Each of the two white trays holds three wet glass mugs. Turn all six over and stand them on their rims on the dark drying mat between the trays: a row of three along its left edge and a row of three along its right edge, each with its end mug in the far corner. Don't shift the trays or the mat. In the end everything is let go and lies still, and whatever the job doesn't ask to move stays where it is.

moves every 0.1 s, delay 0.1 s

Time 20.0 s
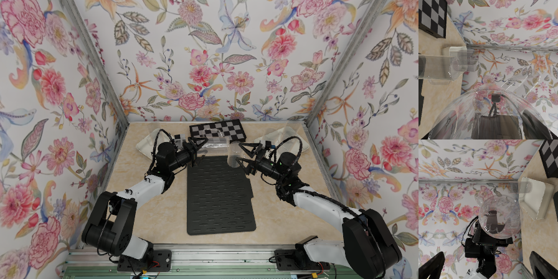C551 R525662364421505561501600494091 L501661377582501557497400506073

L503491499503501498490
L502495499
L502498500
hold
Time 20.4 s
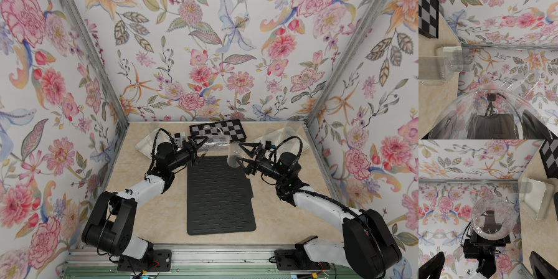C551 R525662364421505561502600494091 L501659377583498556495400503073

hold
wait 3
R497503505498497500500
R494506511496494500500
R480506520495494500500
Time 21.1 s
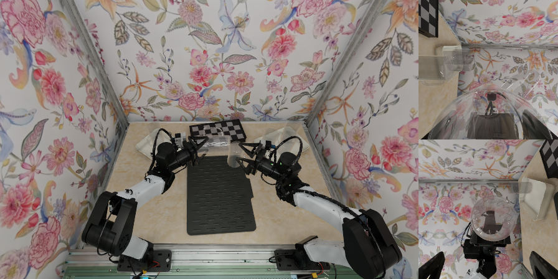C551 R525661364420504560501600495091 L502659377583498556495400503073

R468507525495496499500
R462507526495498500500
R461506524496499500500
R470507523496501500500
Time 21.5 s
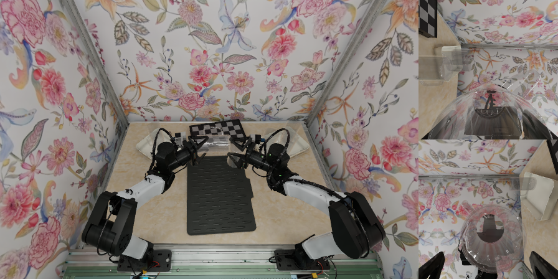C551 R515661370417506556502600493091 L502659377583498556495400503073

R477508522497502500500
R488508515497503500460
R494508510497502500460
R498505506497502500460 L500503499
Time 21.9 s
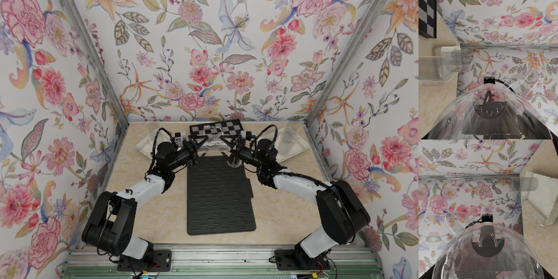C551 R508663375417507556503600491071 L501658377583497556495400503073

R498503505498501500460 L500503499
R498503506498501500460 L500503499
R498504505498501500460 L500503499
R500503504 L500503499
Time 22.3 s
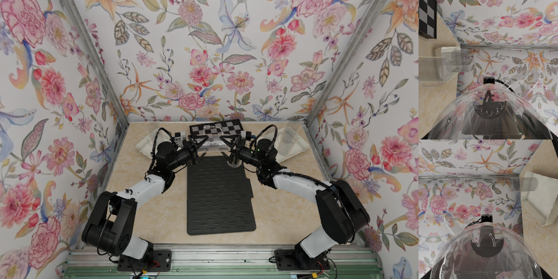C551 R508663375417507556503600491071 L501658377582497557495400503073

R502503502 L501503498
R502503501 L501503498
R503503501 L501503498
R503503501 L501502498500502501520
R504503501 L501502498500502501520
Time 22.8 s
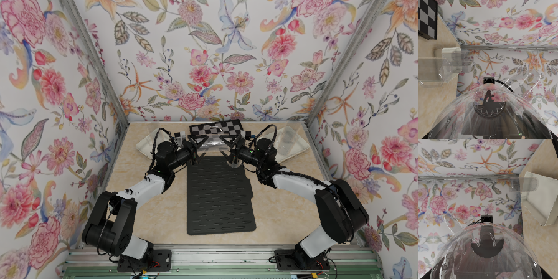C551 R508663376417507556503600491071 L501658377582497557495400503073

R513505500498501498490 L482504488500501503518
R523507498499500496490 L462505481500498505500
R524502497501499491490 L450501486502496511500
R524496495505498488490 L448493496505495517500
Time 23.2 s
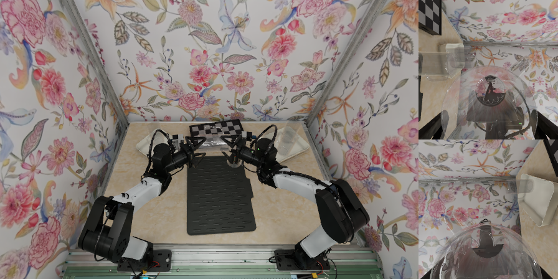C551 R512666378420512558506599488071 L494659373583500556499400503091

R518496490507495482490 L455504509502497523500
R515499488509493477490 L458519518498497528500
R515508486509492471490 L458530524497496532500
R518519486508492467490 L456538527496496535500
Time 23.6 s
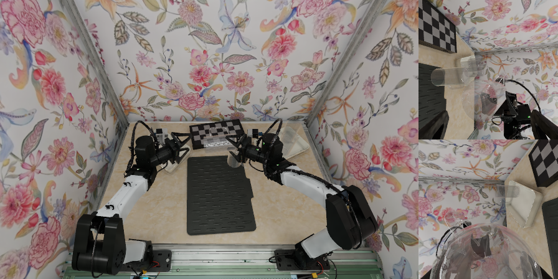C551 R517666377421522558522597492071 L482657377579513559518402498091

R517528484506491463490 L455541529496496538500
R518532483506491461490 L452539530497495540500
R520531482506492461490 L448536531498494541500
R522530482507492460490 L445535532498494542500
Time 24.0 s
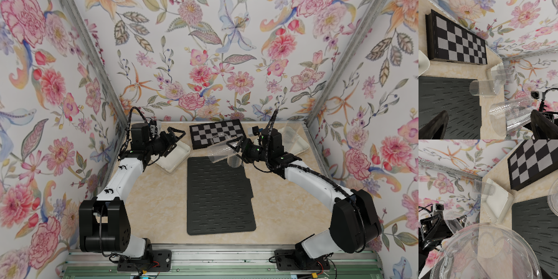C551 R523674375431548555558582501071 L469667389567541562553415499091

R521529482507492460490 L441534533498493543500
R521527483508492460490 L439532533498493543500
R521527485508492460490 L438531533499492544500
R522528487507493460490 L436528533499492544500
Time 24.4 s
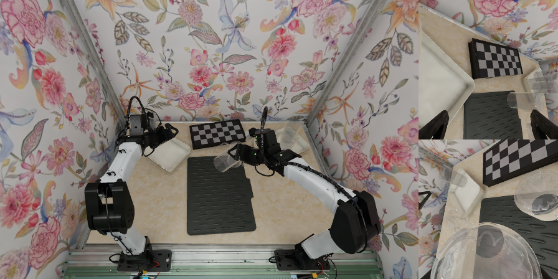C551 R529682371449566554583554512071 L455676402545562565581441500091

R521529490506493460490 L436527533499492543500
R521531493506494460490 L435524534499491542500
R520536494505495463490 L438520530499492538500
R520537495505496466490 L443516527500492533500
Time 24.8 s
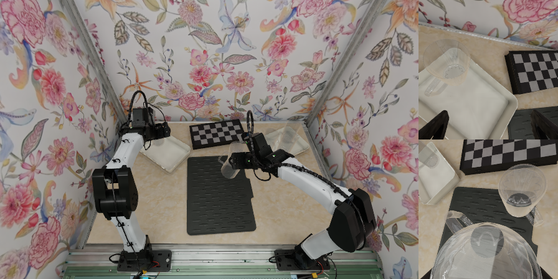C551 R533689369471577557596520522071 L440685413517573567597475503091

R518540497503498476490 L456509516500493523500
R517547497501499484490 L468503508500494515500
R515545497500500491490 L478497504501495509500
R509537499500500495490 L482495504501496506500
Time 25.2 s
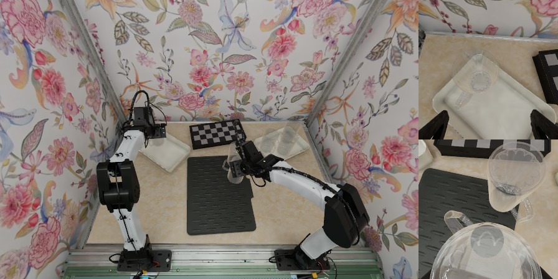C551 R538700367485580558597500524071 L433689416504575566599491505091

R504519501 L484496504501496504500
R502509502 L485497503501496504500
R503506500 L487500501500496503500
R504507498 L492502501500497502500
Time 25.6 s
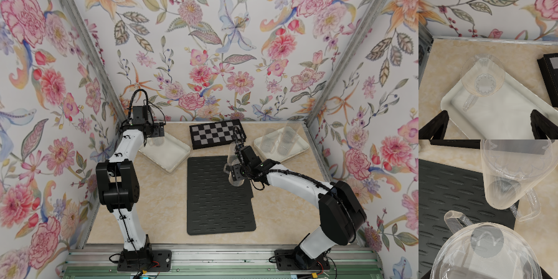C551 R538703369486579559597499524071 L430687417500574567600494507091

R505509496 L497502501
R505509496
R505508496
R503504498
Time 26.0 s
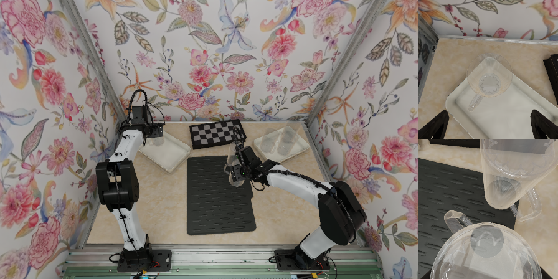C551 R538704368486580559597499525071 L429688417498575567600495508091

R502503499
R502503499
R502503498
R502503498
R501502498
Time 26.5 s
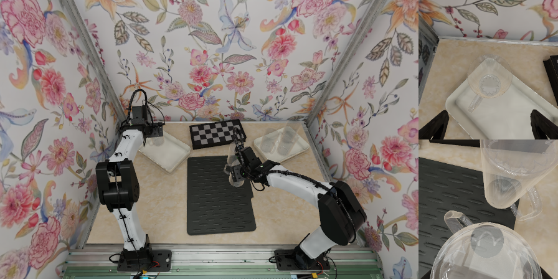C551 R538704368486579559597499525071 L429688417498574567600495508091

R501502499
R501502498
R501502498
R501502499
R501502499
R501503499499500500523 L499509514501500500500
R501503498499500500523 L498517528503500500500
